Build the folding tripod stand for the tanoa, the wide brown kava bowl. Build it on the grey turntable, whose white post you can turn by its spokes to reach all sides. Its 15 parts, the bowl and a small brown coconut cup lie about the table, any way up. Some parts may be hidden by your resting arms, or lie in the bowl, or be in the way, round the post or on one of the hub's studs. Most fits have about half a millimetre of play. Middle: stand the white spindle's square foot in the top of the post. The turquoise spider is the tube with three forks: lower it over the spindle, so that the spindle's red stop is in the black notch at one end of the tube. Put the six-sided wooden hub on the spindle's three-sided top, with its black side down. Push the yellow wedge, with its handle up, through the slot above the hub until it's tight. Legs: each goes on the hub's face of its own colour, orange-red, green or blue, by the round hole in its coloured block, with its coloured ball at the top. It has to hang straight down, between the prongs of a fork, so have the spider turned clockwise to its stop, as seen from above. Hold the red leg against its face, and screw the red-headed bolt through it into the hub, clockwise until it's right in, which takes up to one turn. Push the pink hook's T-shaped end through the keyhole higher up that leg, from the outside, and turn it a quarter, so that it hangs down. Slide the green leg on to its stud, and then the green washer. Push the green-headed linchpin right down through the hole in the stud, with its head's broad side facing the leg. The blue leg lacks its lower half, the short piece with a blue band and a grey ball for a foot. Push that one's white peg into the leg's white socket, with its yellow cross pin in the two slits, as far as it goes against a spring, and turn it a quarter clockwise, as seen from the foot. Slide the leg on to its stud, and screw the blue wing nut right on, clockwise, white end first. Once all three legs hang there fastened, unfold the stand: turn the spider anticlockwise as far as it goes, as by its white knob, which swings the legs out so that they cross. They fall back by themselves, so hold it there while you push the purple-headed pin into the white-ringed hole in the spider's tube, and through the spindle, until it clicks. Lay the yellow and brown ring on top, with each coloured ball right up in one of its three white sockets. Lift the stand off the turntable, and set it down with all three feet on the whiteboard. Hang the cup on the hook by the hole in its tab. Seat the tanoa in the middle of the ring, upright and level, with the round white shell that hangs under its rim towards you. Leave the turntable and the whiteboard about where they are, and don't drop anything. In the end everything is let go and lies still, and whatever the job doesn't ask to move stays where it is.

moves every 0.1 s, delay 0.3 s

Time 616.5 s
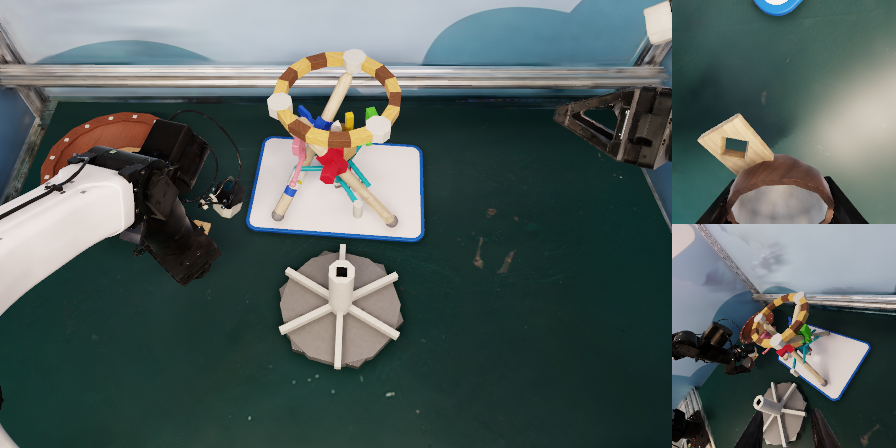C557 R560590343426536556567549557031 L448661338497598522572518433061

L525466521538501495490
L526465521538501493490
L525463521538500491490
L525462520537500490490
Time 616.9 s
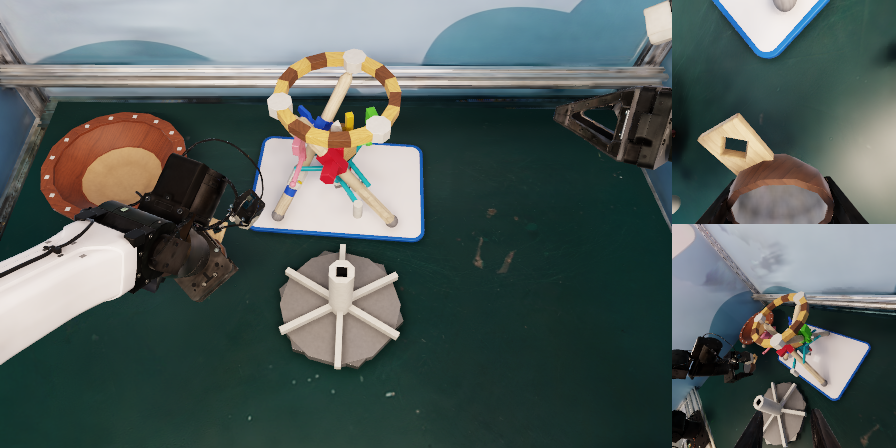C557 R560590343426536556567549557031 L454659338498589546567535435061

L524460519535499489490
L524459519534499488490
L523458517533499487490
L522458515532499486490
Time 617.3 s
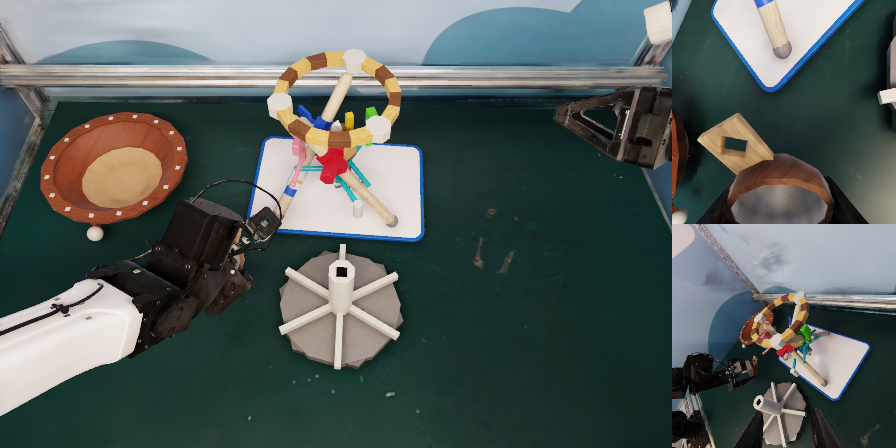C557 R560590343426536556567549557031 L461658338503574567565549443061

L521458514531499485490
L520459514530498485490
L520463513528498485490
L519467511526498486490
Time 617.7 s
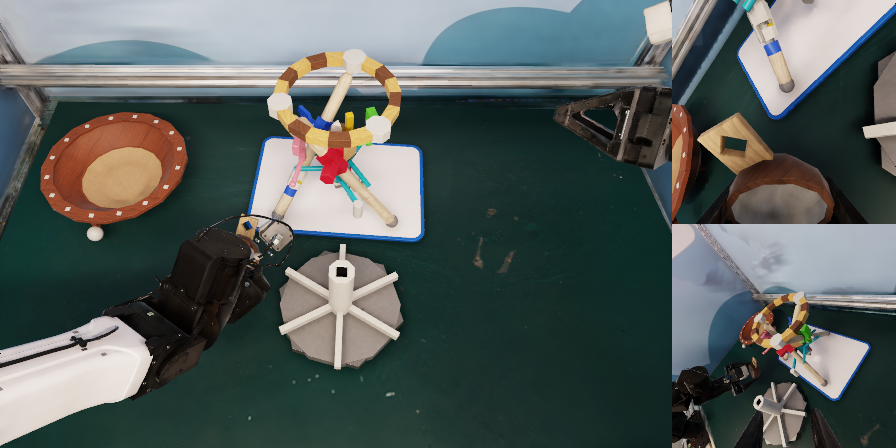C557 R560590343426536556567549557031 L467656339509558581568556453061

L517466509525499486490
L516465508525499485490
L516464508525499484490
L516466507524499484490
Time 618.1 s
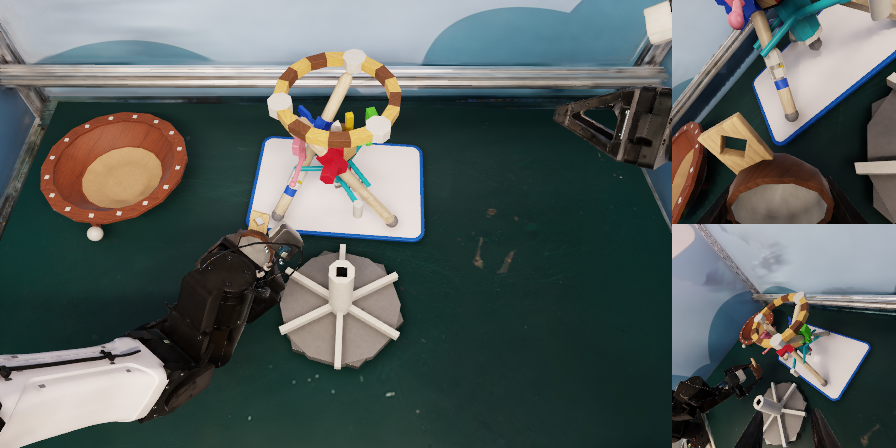C557 R560590343426536556567549557031 L472653340514541590572558463061

L515467506523499484490
L514468506522499484490
L513470506520499485490
L513476507517499487490
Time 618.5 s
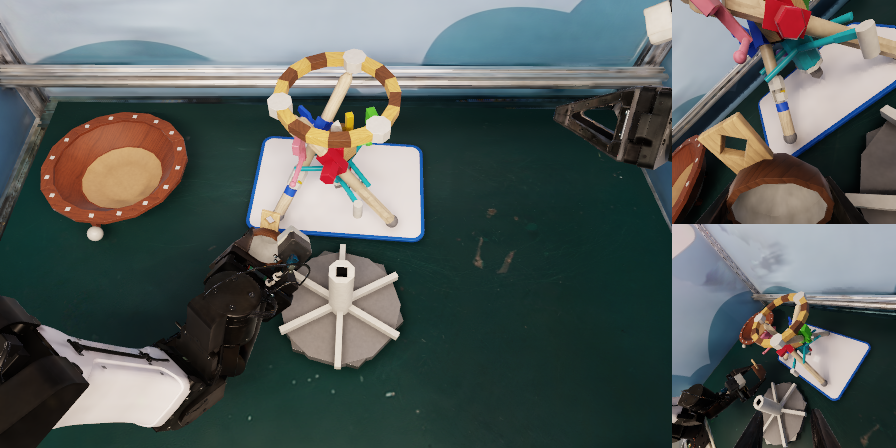C557 R560590343426536556567549557031 L477653342517526595577557470061

L514479508514499489490
L513477514512500490490
L510474517511500491490
L508474517510500492490
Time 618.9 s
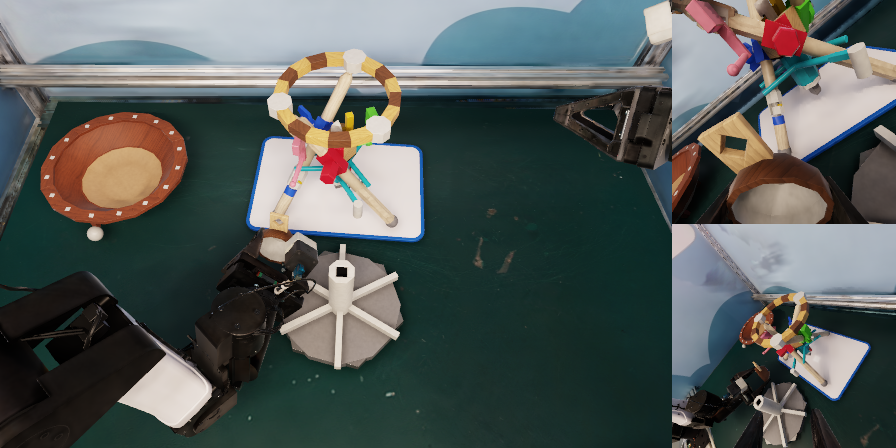C557 R560590343426536556567549557031 L481654343519516597580555476061

L506477513509500493490
L504480511507500494490
L503481511506500495490
L504481512506500495490
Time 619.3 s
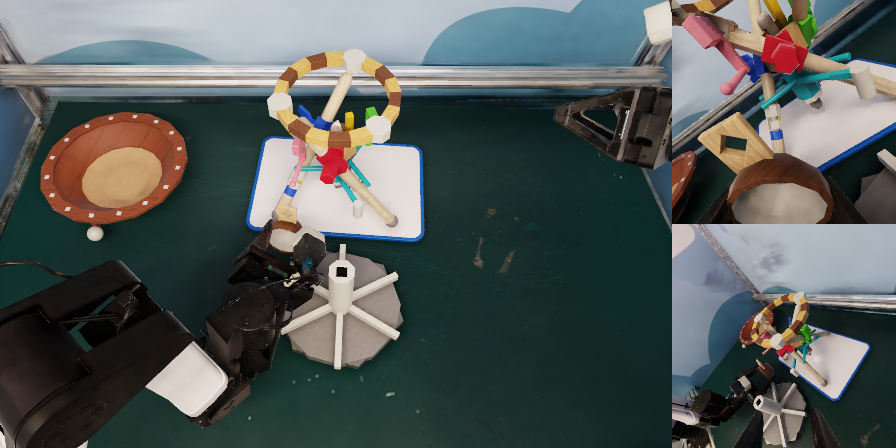C557 R560590343426536556567549557031 L484653346519510598582553479061

L504483513506500495490
L504486512505500496490
L503487509505501496490
L503486507505501497490
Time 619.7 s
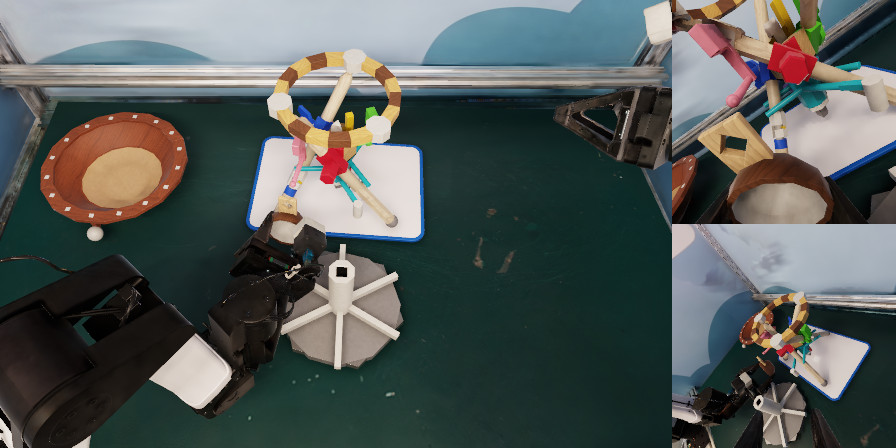C557 R560590343426536556567549557031 L484651349518508598583552481061

L503486505504501497490
L503485504505501497490
L503486504505501496490
L503485504505501496490
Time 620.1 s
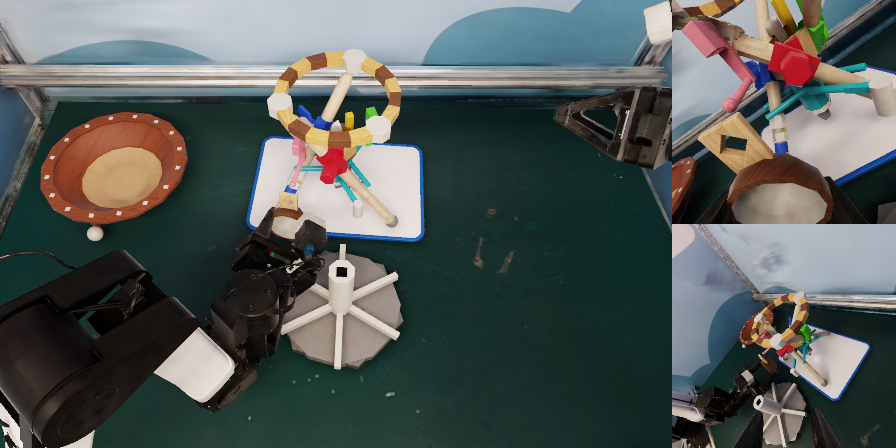C557 R560590343426536556567549557031 L484652351518508598584552481061

L503486503505501496490
L502489502504500497490
L501492501502500498490
L500496500
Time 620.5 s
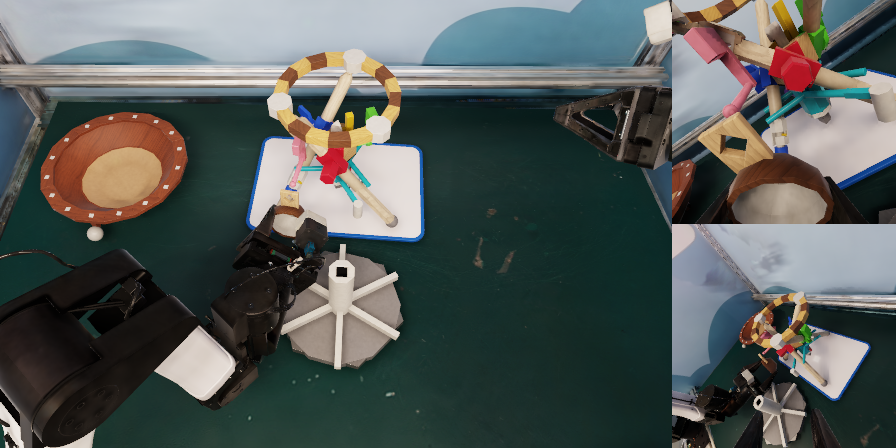C557 R560590343426536556567549557031 L485650352518506598584551481061

hold
hold
L501498502
L502498503499501499490
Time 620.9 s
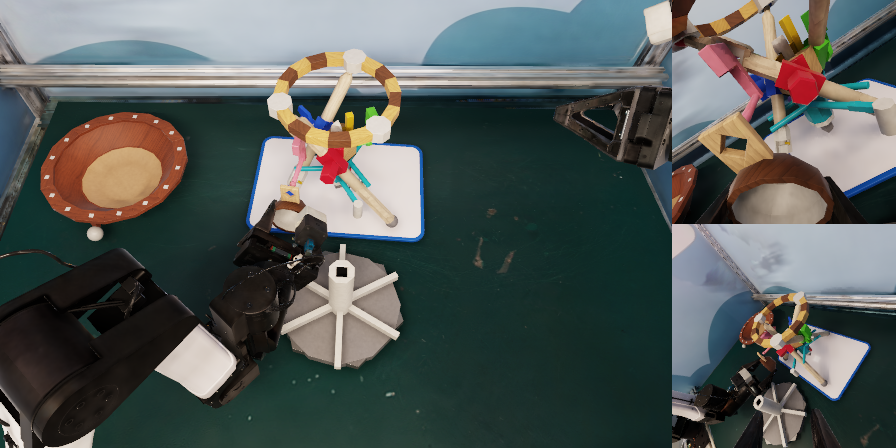C557 R560590343426536556567549557031 L485649352519504598585550482061

L502498503
L501500502
hold
hold
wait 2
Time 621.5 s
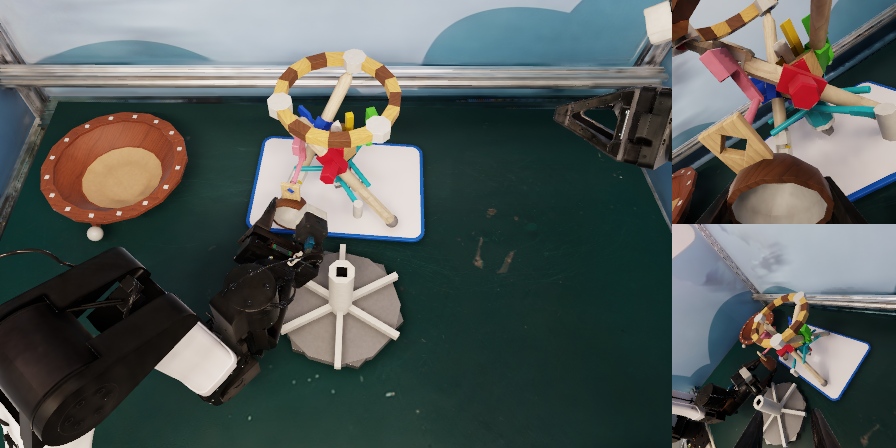C557 R560590343426536556567549557031 L486648353519503598585550482061

L500497501
L500496501
L500495500
L500496500
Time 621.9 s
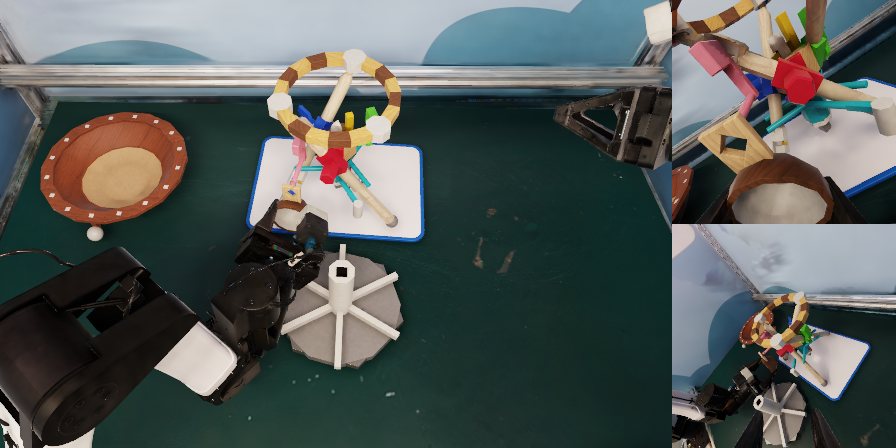C557 R560590343426536556567549557031 L486649353520505598585550481061

L500497500
hold
hold
hold
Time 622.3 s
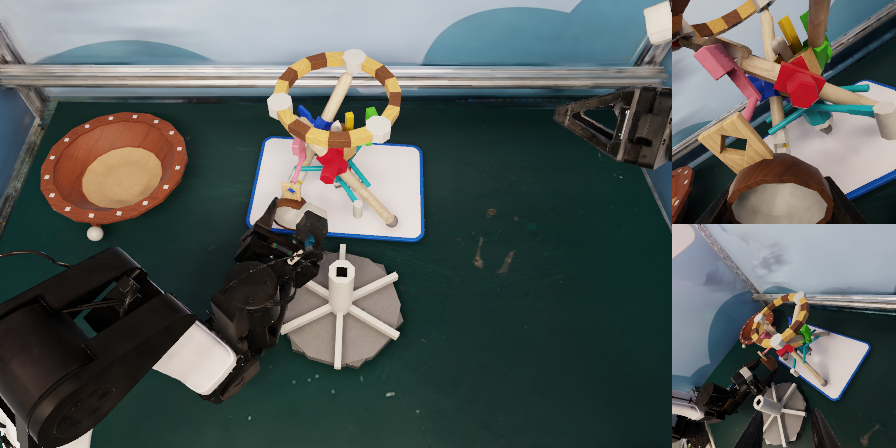C557 R560590343426536556567549557031 L486648353520505598585549481061

L501500502
L501501504
L502501506
L501503508
L501505508
L501507508
L502506509
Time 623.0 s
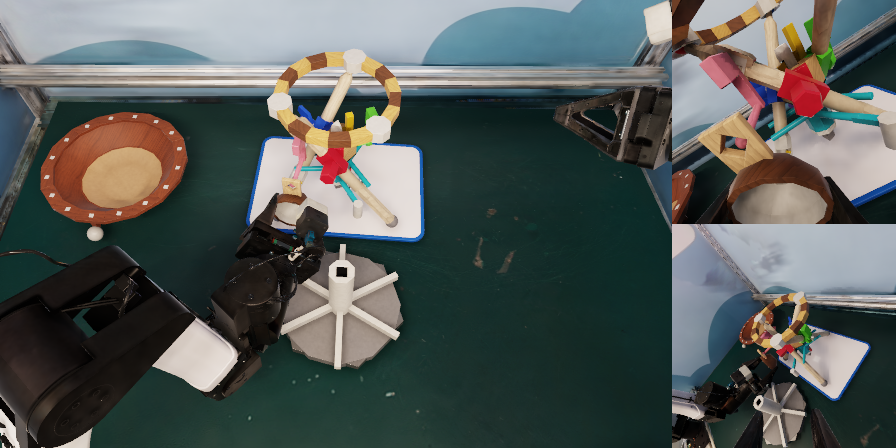C557 R560590343426536556567549557031 L486647354519503598586548482061

L502507509
L502508507
L502510504
L502510502
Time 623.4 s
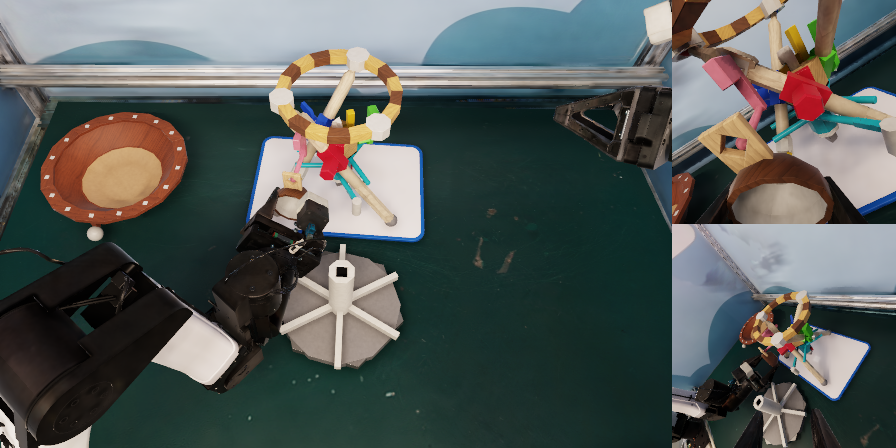C557 R560590343426536556567549557031 L486646356519503598586548482061

L502510502
L502510502
L502510502
L502509501
L501507500
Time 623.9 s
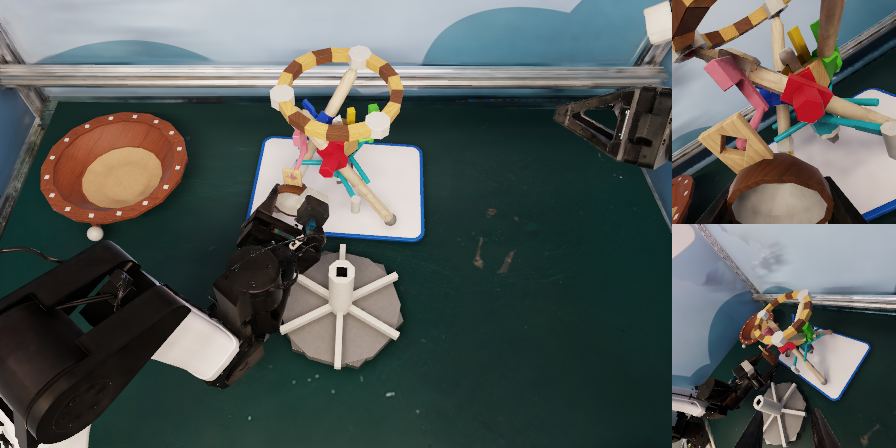C557 R560590343426536556567549557031 L486646357519503598586548482061

L500504499
L499503499
L499502499
L499502499
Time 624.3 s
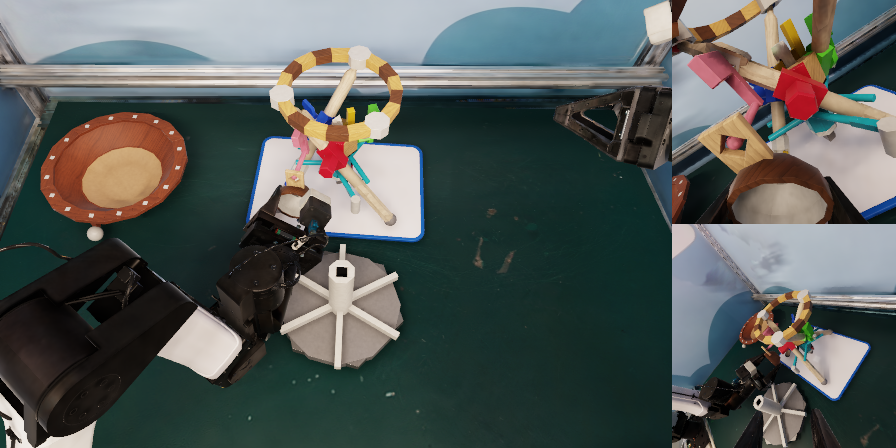C557 R560590343426536556567549557031 L487648358520504598585549481061

L499502499
L499502499
L499502499
L499502499
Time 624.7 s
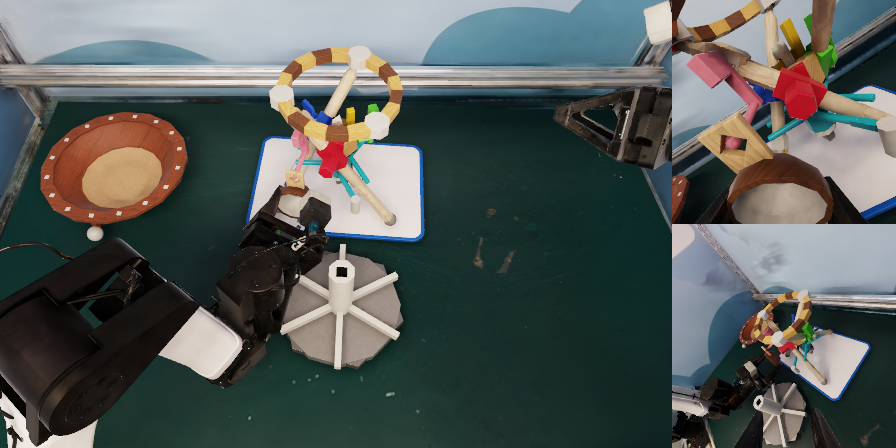C557 R560590343426536556567549557031 L487648358520504598585548481061

L499502499
L499502499
hold
L498501497
L497501495500501500490
L497500496
L498498498
L500494500
L501493500
L502494499
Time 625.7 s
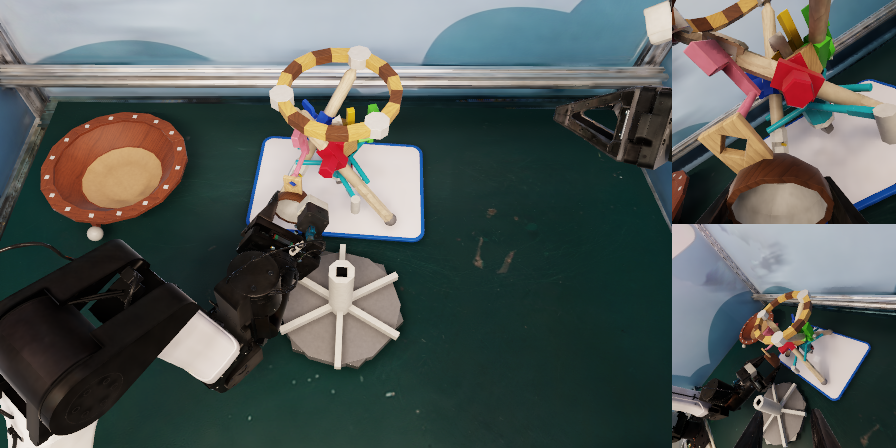C557 R560590343426536556567549557031 L486649356520505598585549480061

L503494499
L503494499
L502495500
L500495501
L499496501
L499495501
L501495500
L501495500
L501495500
L501495500
